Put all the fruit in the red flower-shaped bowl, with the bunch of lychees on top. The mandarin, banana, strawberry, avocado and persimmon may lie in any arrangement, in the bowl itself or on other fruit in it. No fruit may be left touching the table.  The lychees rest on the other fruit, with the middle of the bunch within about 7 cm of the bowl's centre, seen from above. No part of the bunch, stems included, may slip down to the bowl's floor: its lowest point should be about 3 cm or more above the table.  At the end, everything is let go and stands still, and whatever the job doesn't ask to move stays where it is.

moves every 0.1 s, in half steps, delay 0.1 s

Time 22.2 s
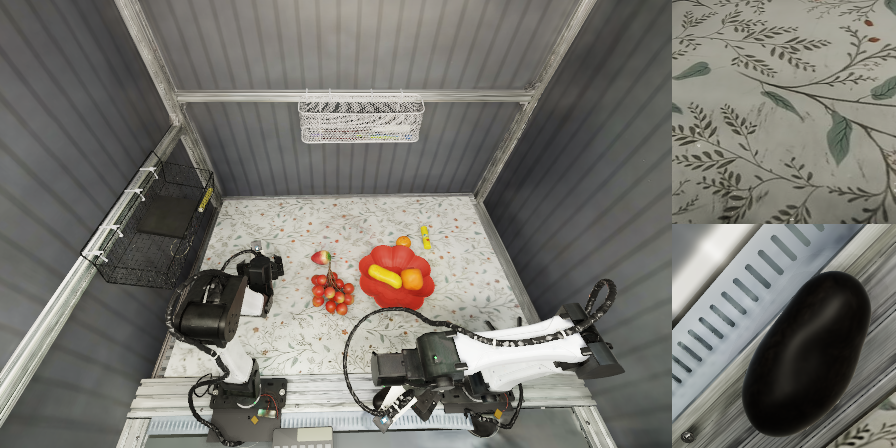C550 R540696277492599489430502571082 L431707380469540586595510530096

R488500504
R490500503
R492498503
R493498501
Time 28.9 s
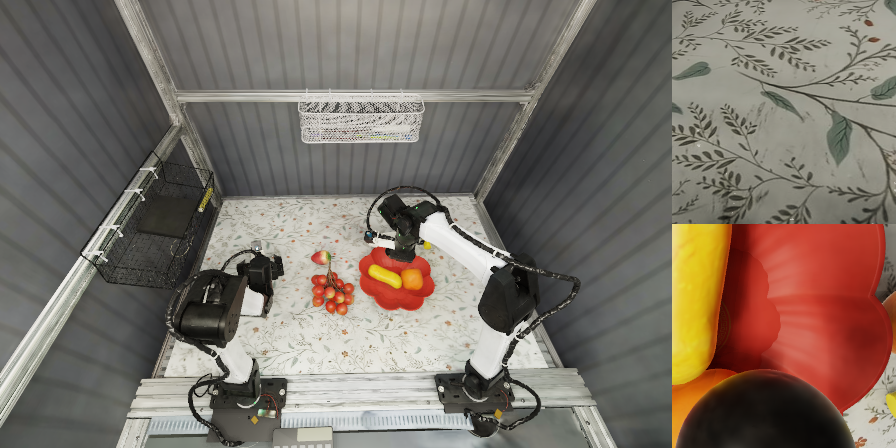C550 R551685372509596526526472593043 L431707380469540586595510530096

hold
hold
hold
hold
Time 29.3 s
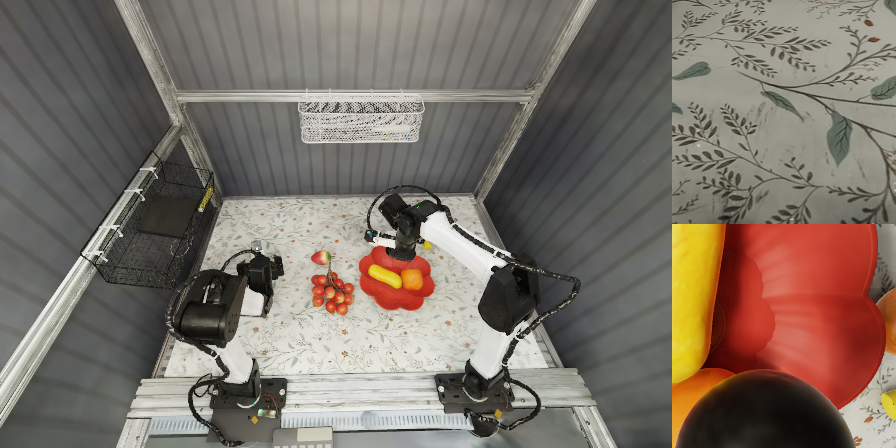C550 R551685372509596526525472593043 L431707380469540586595510530096

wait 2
R502522516
R508544533
R511586546
R515620547498502499490
R508628533
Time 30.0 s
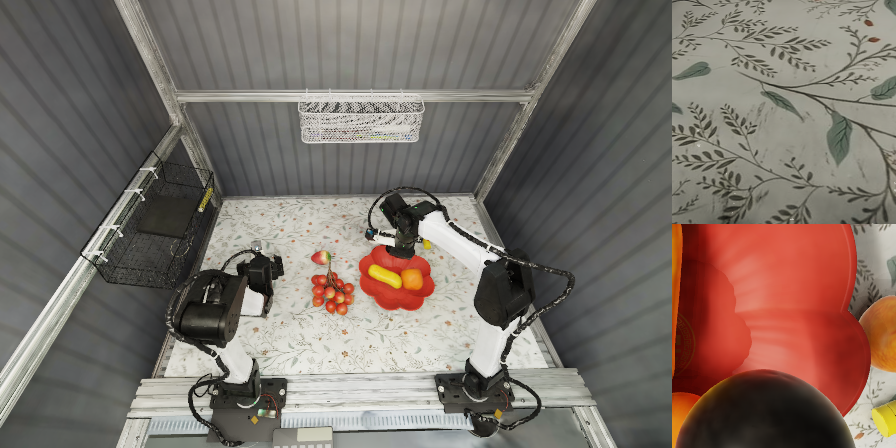C550 R553692377509596527527472592043 L431707380469540586595510530096

R500614526
R493580517505498504490
R491556511507498505490
R491534507505498504490
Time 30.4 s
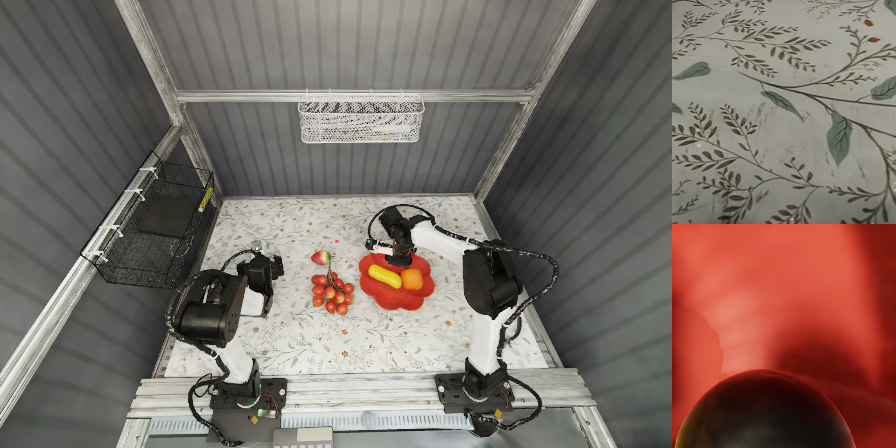C550 R554710381511596526527472592043 L431707380469540586595510530096

R495522502
R498514495
R500514489
R501514487496498500523
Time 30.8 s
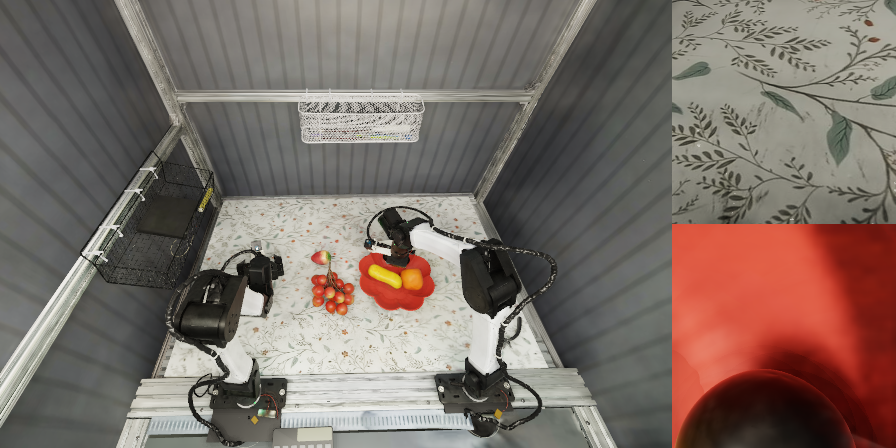C550 R553711383509595528527470591043 L431707380469540586595510530096

R503514486494498500523
R503510488496500500518
R501506492
R500504494
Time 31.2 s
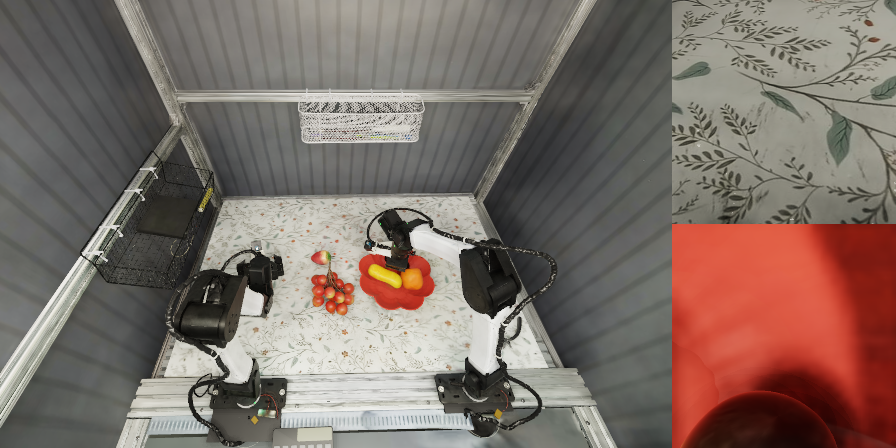C550 R553712382509596527527472592064 L431707380469540586595510530096

hold
hold
hold
hold
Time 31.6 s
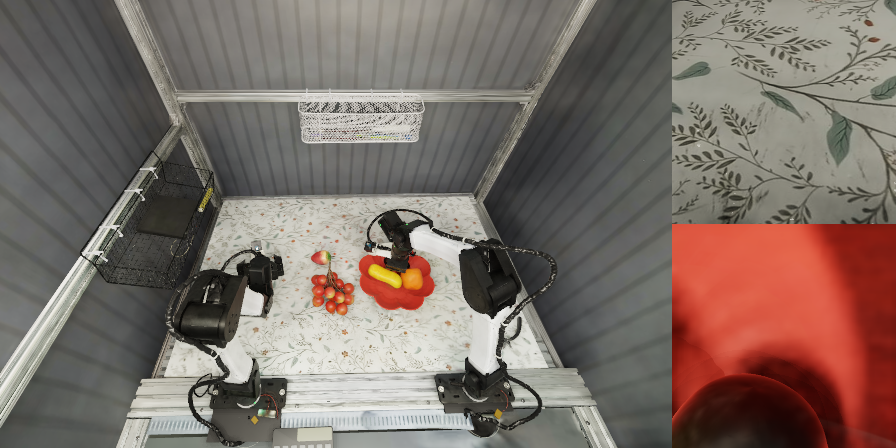C550 R554713381509596526527472592064 L431707380469540586595510530096

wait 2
R500470500
R500442500
R499400502502522505500
R500366504505542513500
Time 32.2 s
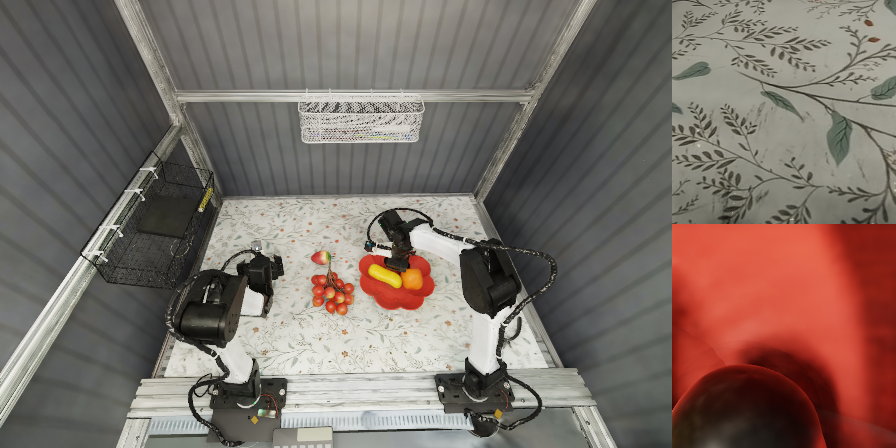C550 R553709381510596525528473592064 L431707380469540586595510530096

R508370512508572523500
R521392513508596529500
R531436519506610533500
R539466527503618534500
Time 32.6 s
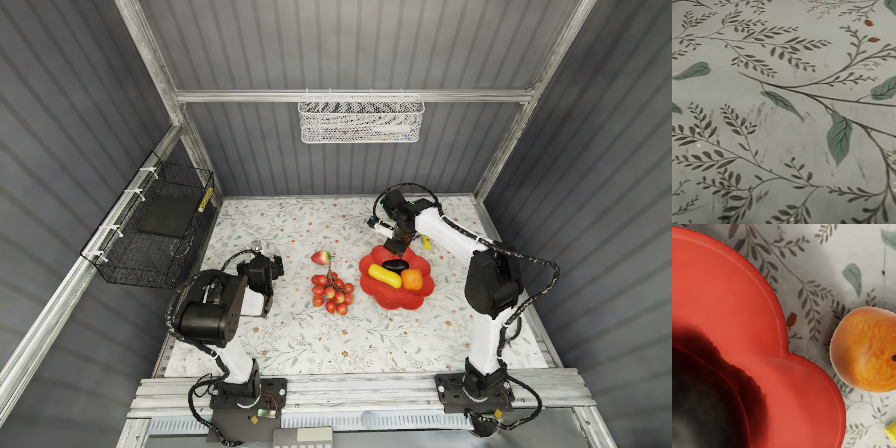C550 R553693386507596529558473577064 L431707380469540586595510530096

R537496537503622534500
R531514545503622536500
R526532543504618536521
R523538544507616535521
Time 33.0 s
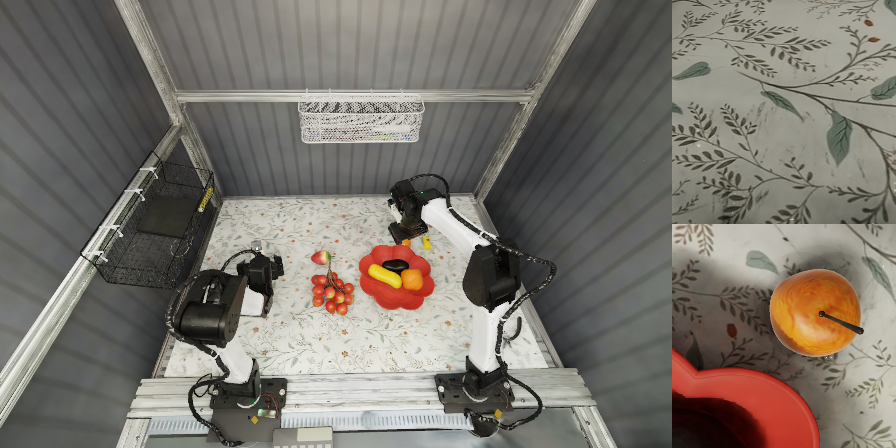C550 R558692392507596527594484530069 L431707380469540586595510530096

R516536539508596529512
R509534541510576523500
R502518531509548515500
R498502525510528508500
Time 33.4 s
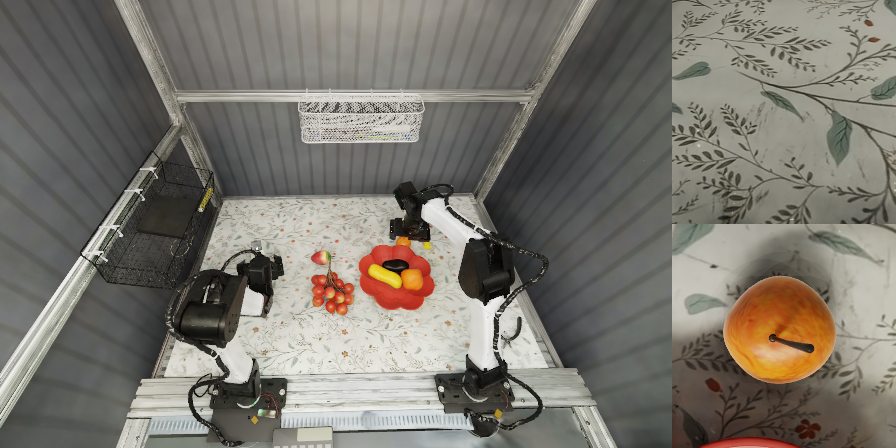C550 R561699396507597524599496485085 L431707380469540586595510530096

R497496518508514506500
R498494514506508502500
R498494514506504500500
R500496511
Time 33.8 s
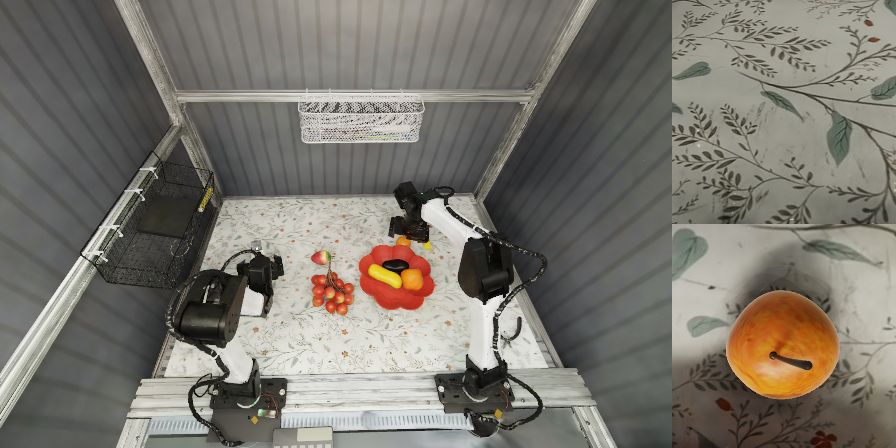C550 R561700397506597525597500477085 L431707380469540586595510530096

R500496511
R501496509
R503498508
R502498505
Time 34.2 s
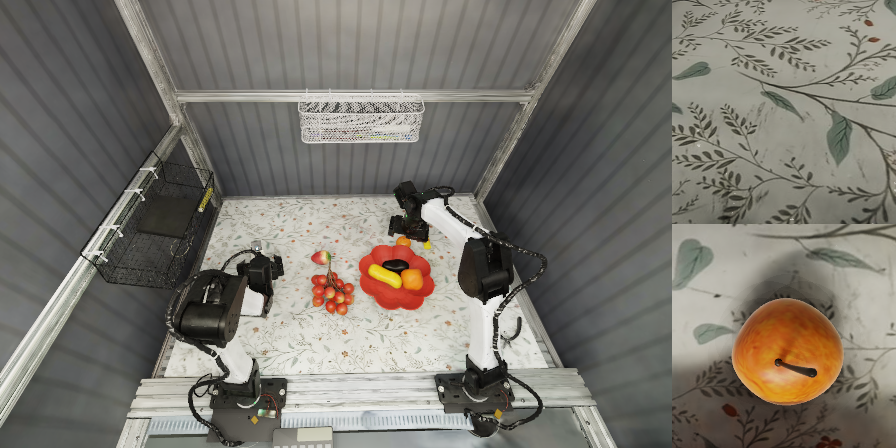C550 R560699398506596526597501476085 L431707380469540586595510530096

R504500502
hold
hold
hold
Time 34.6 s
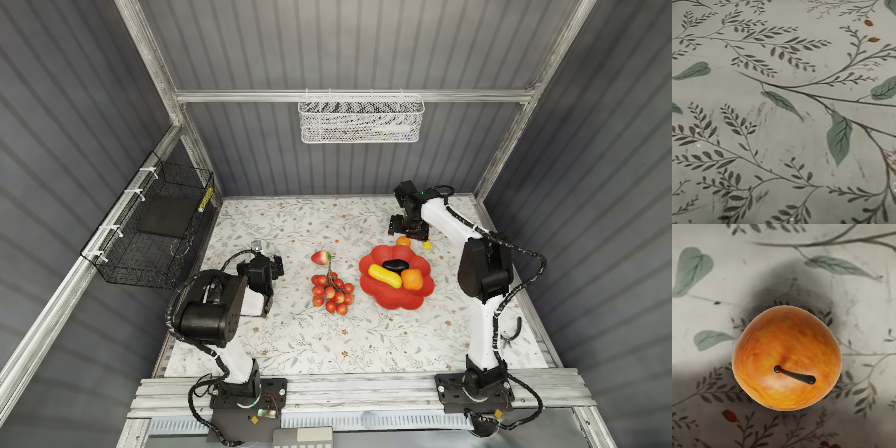C550 R561699399507596527597500476085 L431707380469540586595510530096

hold
hold
R501522507
R505544515
R505574524
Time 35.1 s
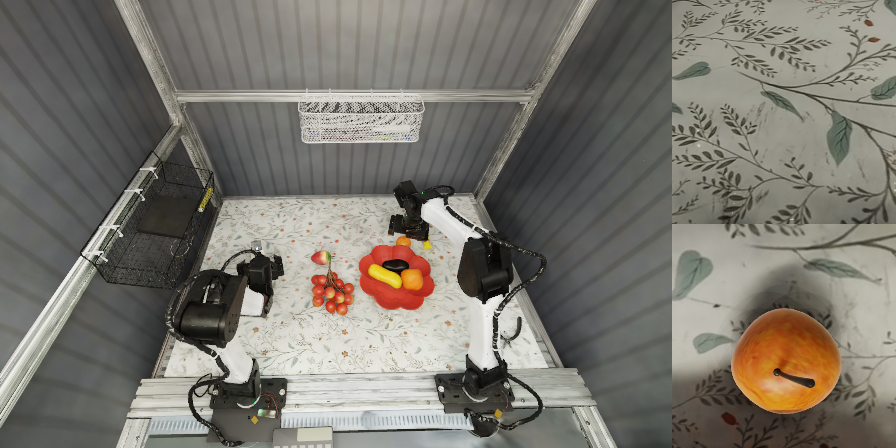C550 R561700399507596528597500476085 L431707380469540586595510530096

R508594527
R509592525
R505580524
R503556519
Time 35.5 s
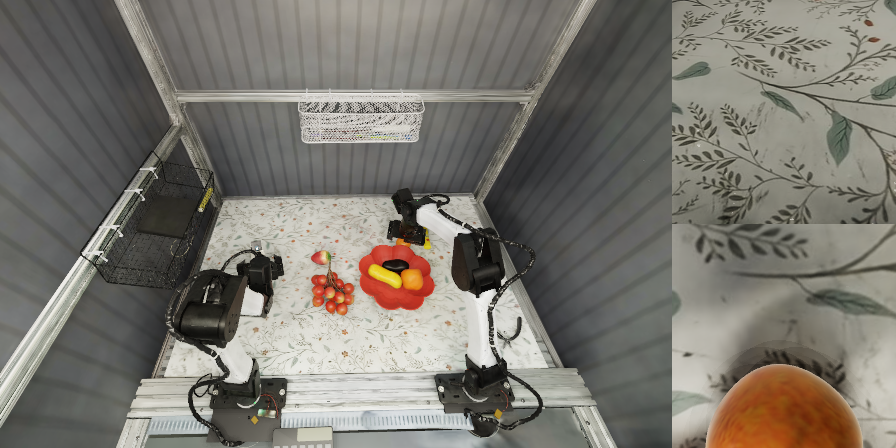C550 R562713403508596526597499475085 L431707380469540586595510530096

R501542513
R500526506
R500518500
R500514496
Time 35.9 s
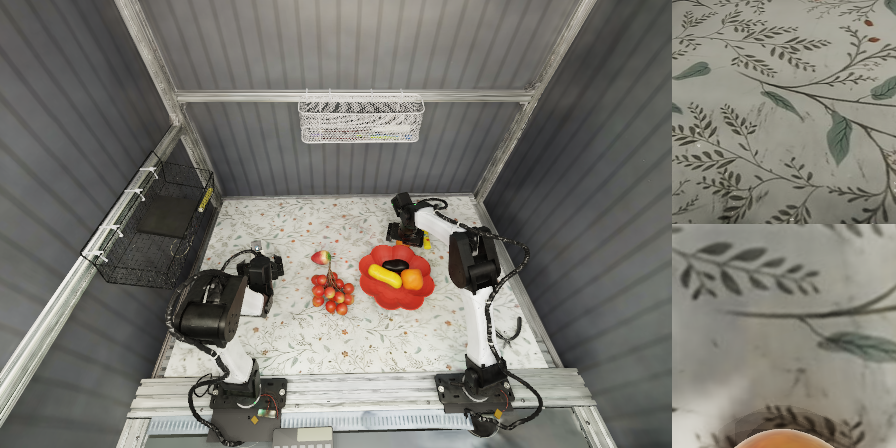C550 R562718406508596528597500475085 L431707380469540586595510530096

R500514494
R501514492
R502514490
R502512490495498502460
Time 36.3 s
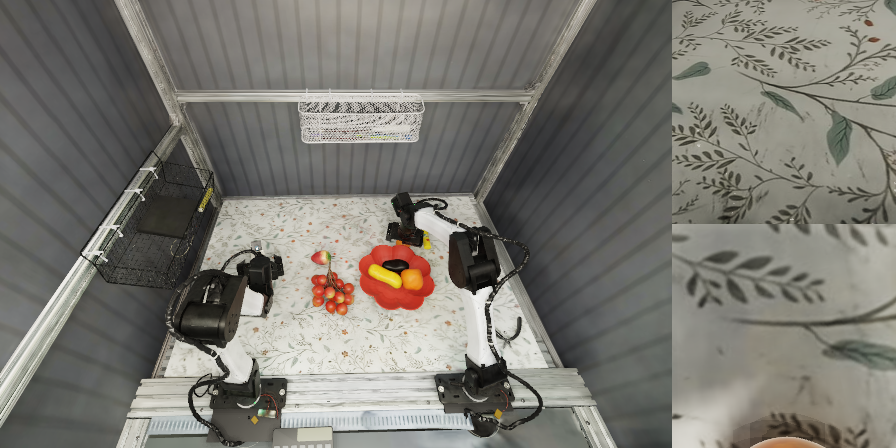C550 R562718406507596528597500476085 L431707380469540586595510530096

R500508494495498502460
R497504497497500501460
R496500498499500502476
R496498498499500502477
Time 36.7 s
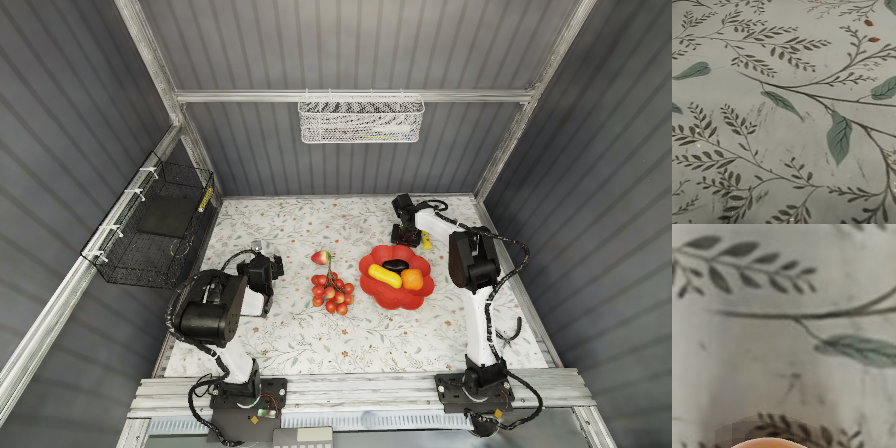C550 R563720406507596527597499476047 L431707380469540586595510530096

R498498499499500502477
R496498498
hold
hold
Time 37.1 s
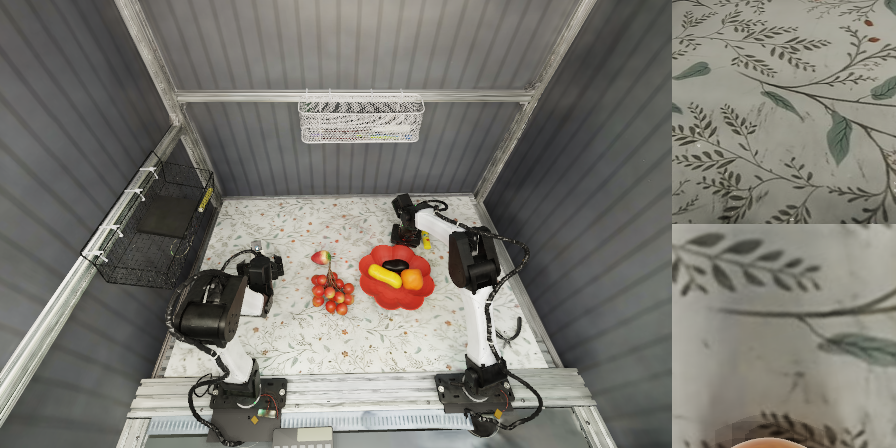C550 R563720405507596527597500476047 L431707380469540586595510530096

hold
R501466503
R502434505
R501378507
R502338505501498498490
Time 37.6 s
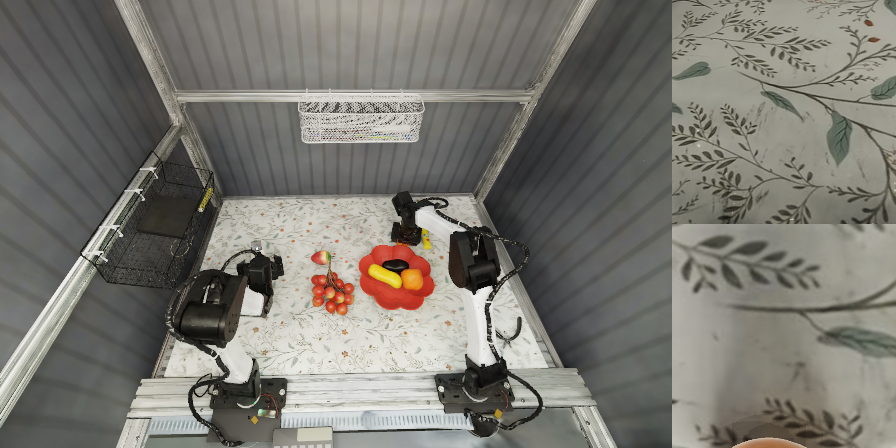C550 R562715406506596526597500476047 L431707380469540586595510530096

R501322472500492496490
R499326439496488490490
R494378372489484485490
R482404333492480484490
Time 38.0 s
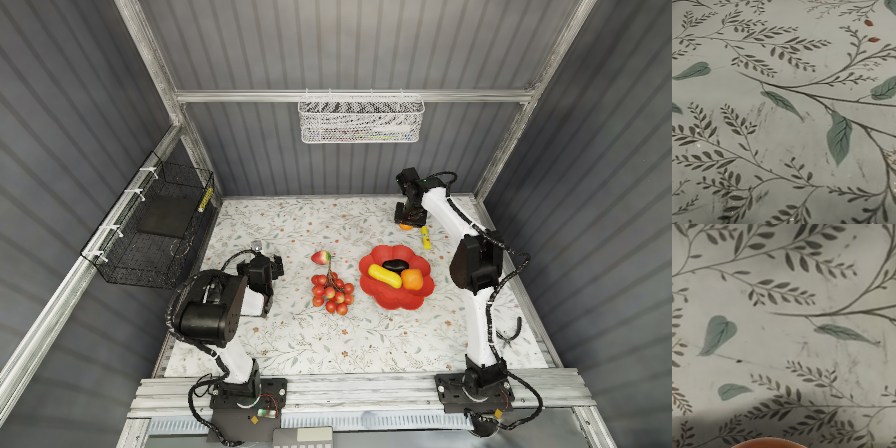C550 R561692406505596529598501478047 L431707380469540586595510530096

R475432308496478483490
R471448317504478484490
R473474333510482487490
R474492342512486487490
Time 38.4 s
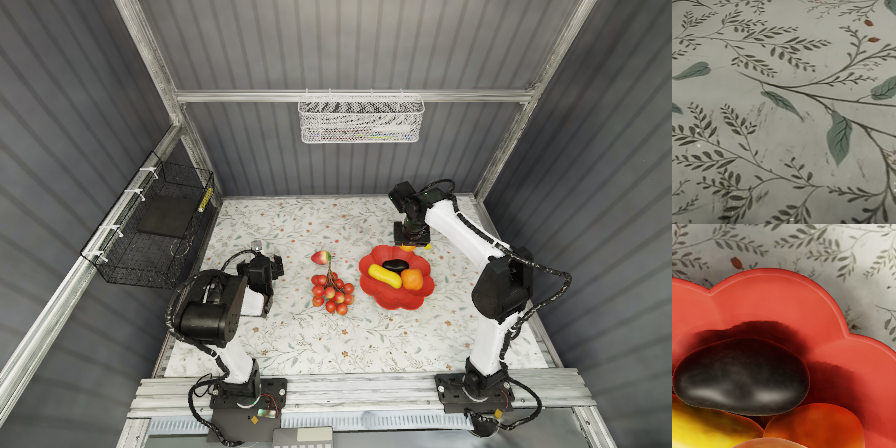C550 R556684375509597522599492494047 L431707380469540586595510530096

R476504354513490490490
R476510365514492493490
R483510398515498495490
R491510427514504497490
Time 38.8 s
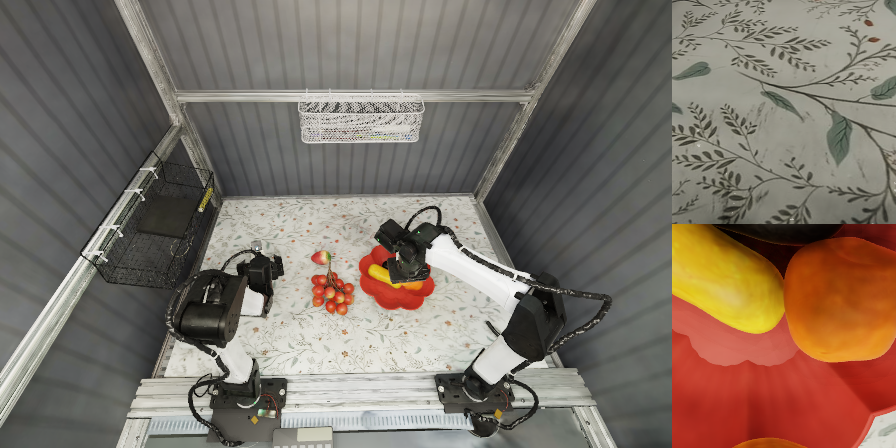C550 R550687347513597522599485506047 L431707380469540586595510530096

R500500470514508502490
R505492493514510502490
R506486507514508503490
R505484509513506501490
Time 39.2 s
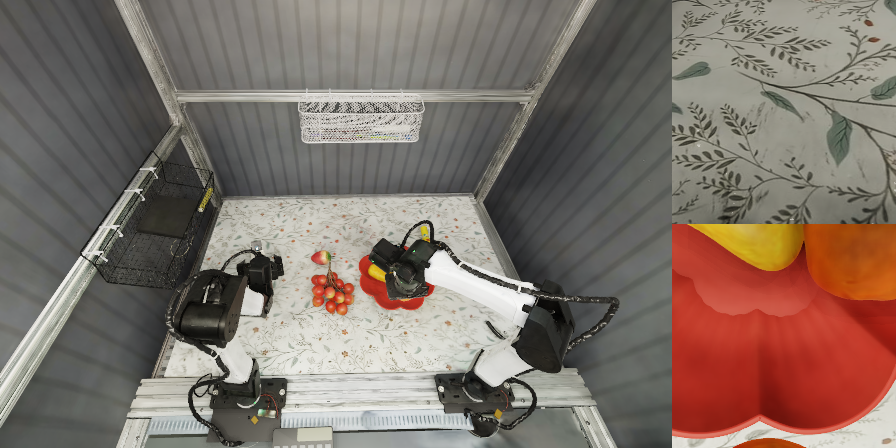C550 R549690340514596524599485505047 L431707380469540586595510530096

R506484507513504501490
R506484507511502500490
R505486504510502502490
R504492502506500500490
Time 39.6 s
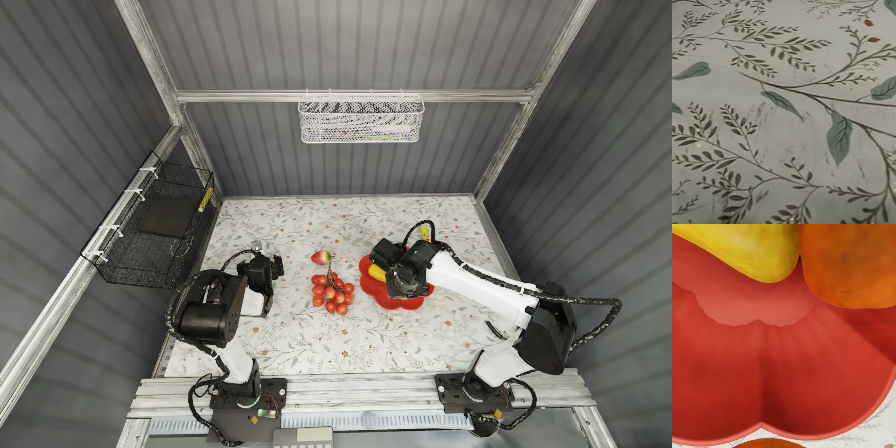C550 R549688341514595527599485503047 L431707380469540586595510530096

hold
hold
hold
hold
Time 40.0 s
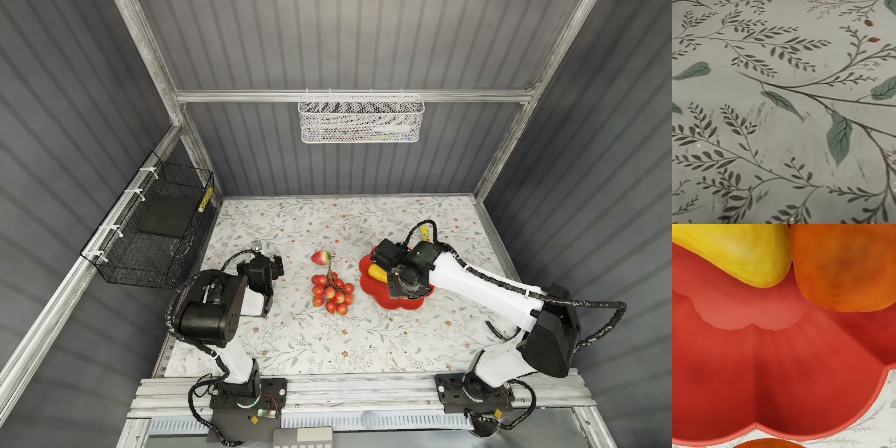C550 R550687341514595529599485503047 L431707380469540586595510530096

R504524517
R507546531
R509586547
R507614557
R499620549
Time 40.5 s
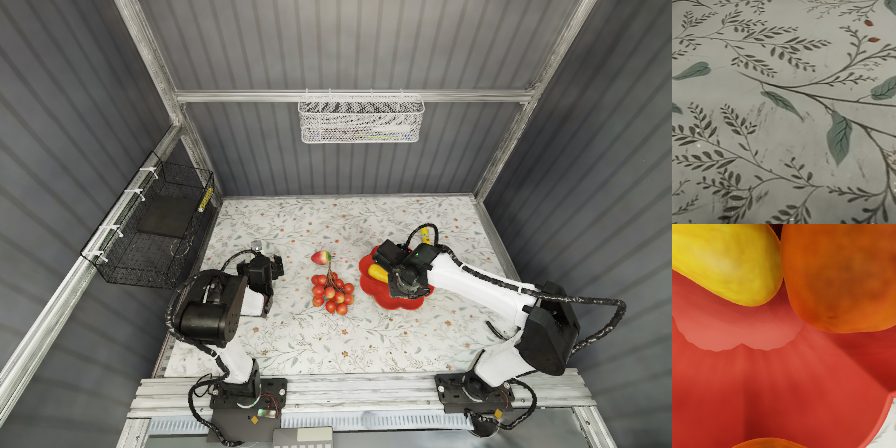C550 R553698345516595527599483501047 L431707380469540586595510530096

R490608541502496505490
R483576532503494508490
R481558525505496509490
R483534519503496508490
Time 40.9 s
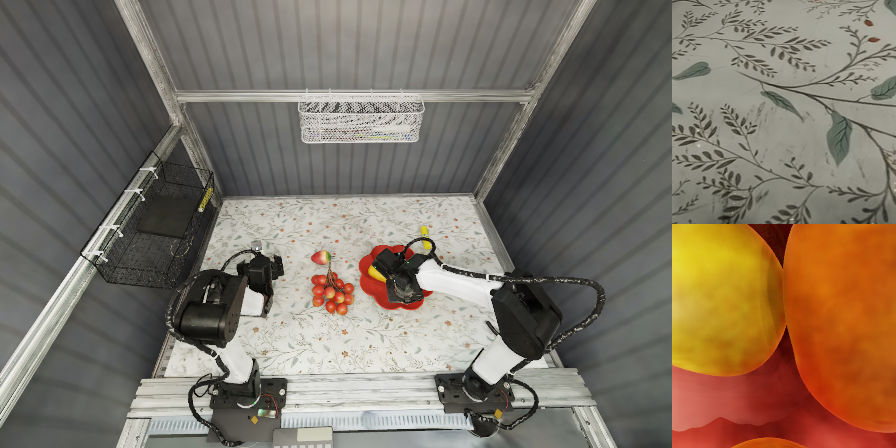C550 R553711348517595527598482502047 L431707380469540586595510530096

R488520513
R492512510
R496512505
R497512501496498500519
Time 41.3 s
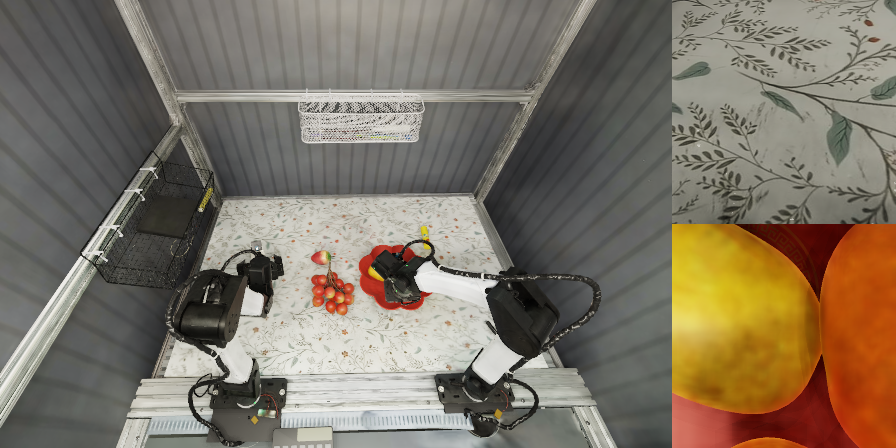C550 R552713350514594530599485502047 L431707380469540586595510530096

R500512500494498500519
R501510498494498500516
R498506499
R496500498
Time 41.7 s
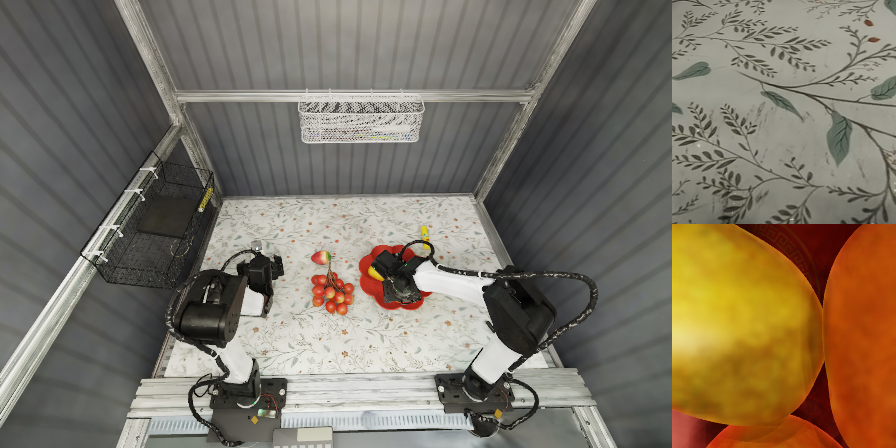C550 R552715350514595529599484503065 L431707380469540586595510530096

R496500500
R497498501
R497498501
R497496501
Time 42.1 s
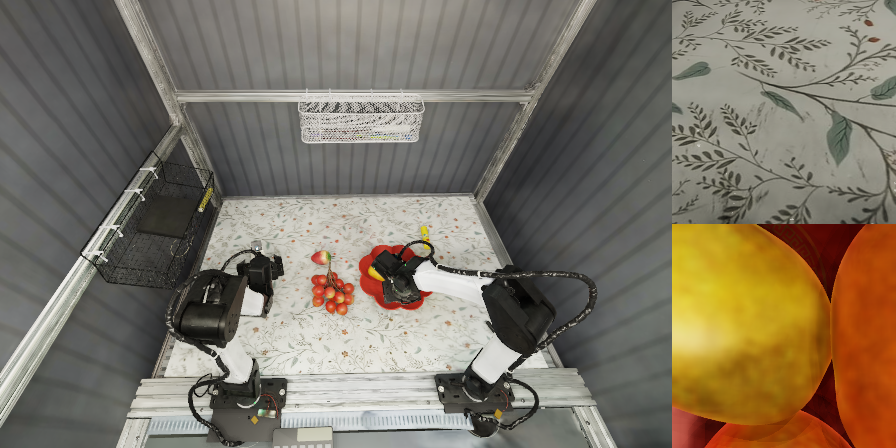C550 R552715350514595528599485503065 L431707380469540586595510530096

R497496501
R497496501
R499498502
hold
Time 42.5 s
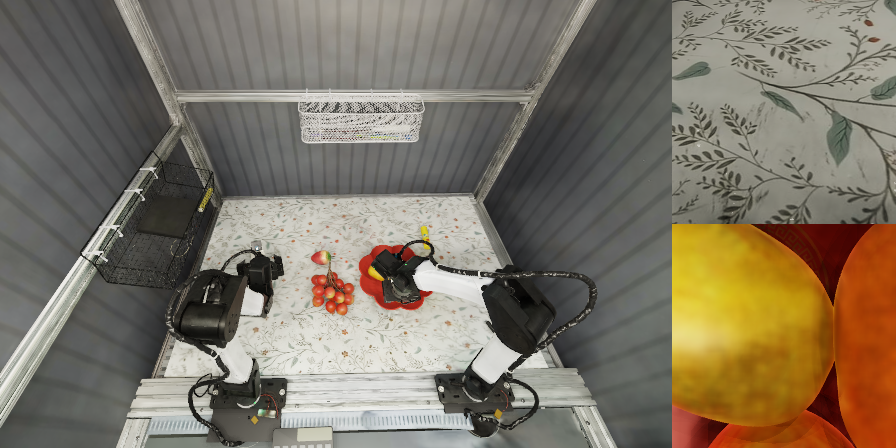C550 R552715350513595528599485503065 L431707380469540586595510530096

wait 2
R500468500 L500474500
R500438500 L500446500
R500384500506500502500 L504396502494500498500
R505344498508500506500 L509356504487500495500
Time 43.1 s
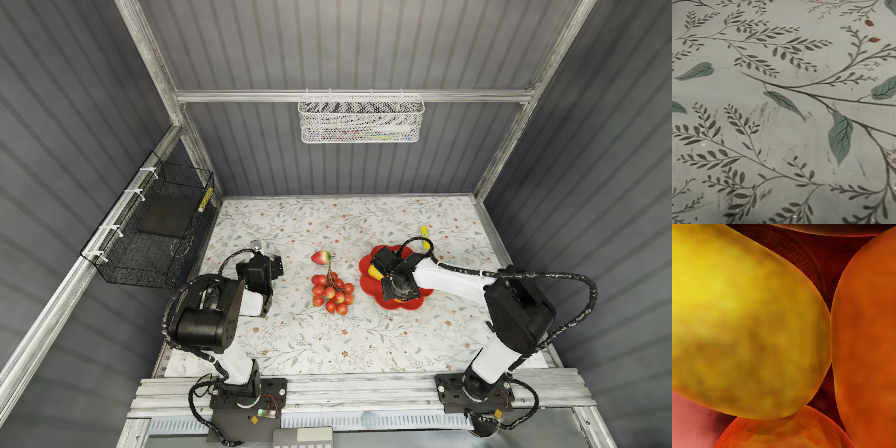C550 R551710351513595528599485503065 L431703380469541586595511530096

R549338486511500509500 L561388499464502487500
R590354474514500508500 L610452485439504481500
R644408460510500506500 L649536468410506478500
R667446456510496506500 L647582452392502479500
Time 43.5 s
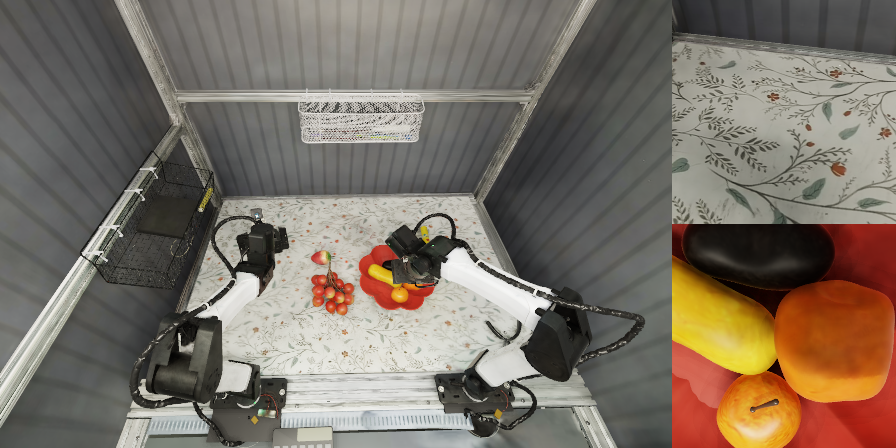C550 R560682352505591540600495499065 L448675387479549585597503522096

R668484454508490506500 L633598444389498480500
R650496460508484506500 L629596438394496480500
R605502472508480506500 L621598433405496483500
R567504484507476505500 L615598435416498483500
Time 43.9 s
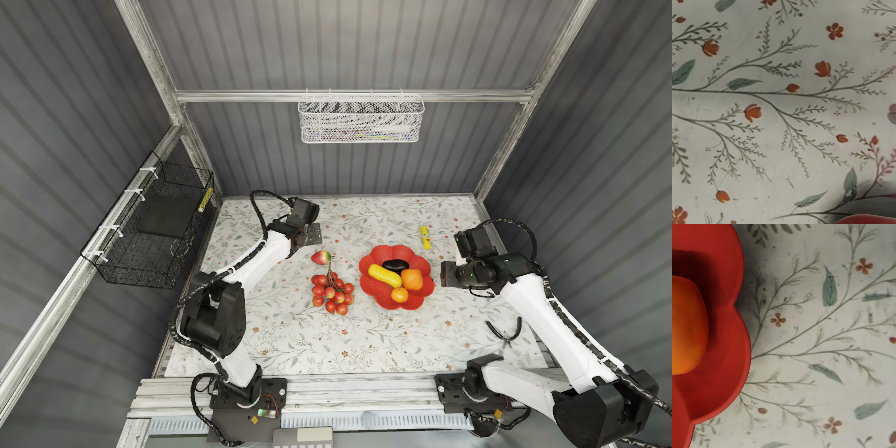C550 R590679346506589544600498490065 L473685388489583555598501518096

R519506495505474504500 L584588437434496488492
R497504503505476504500 L558570448449496492492
R485502505506482502500 L526540457467494497495
R488502504506488502500 L510518470481496499500
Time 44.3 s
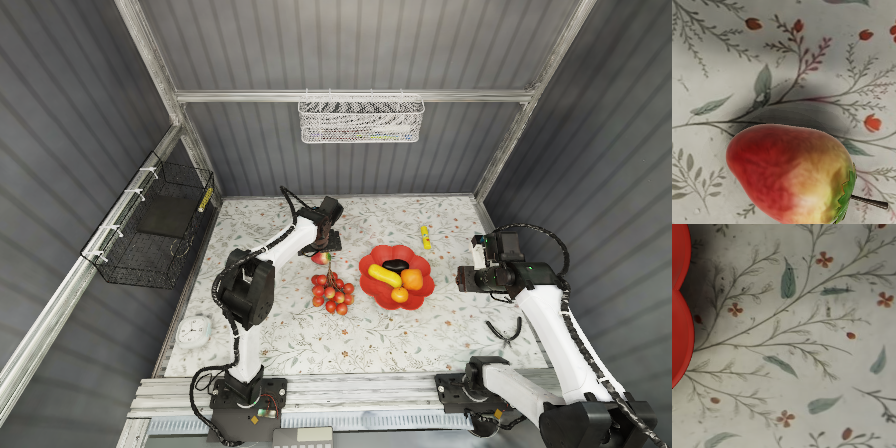C550 R594679344502590544600499498065 L485696383494594534599500517089

R491502505506492502500 L501508477488496502500
R492502503506494502500 L499504482491498501500
R494500504506496502500 L498504484492498503500
R497498503 L497504486492500503500
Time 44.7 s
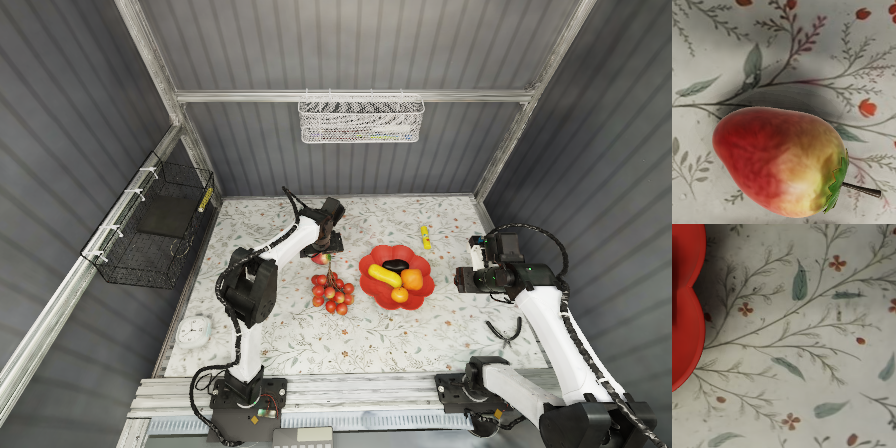C550 R593680345499589545600500502065 L486697382495595531598499519088

R498498504 L498502488495500502500
L499502493
L500504496
hold
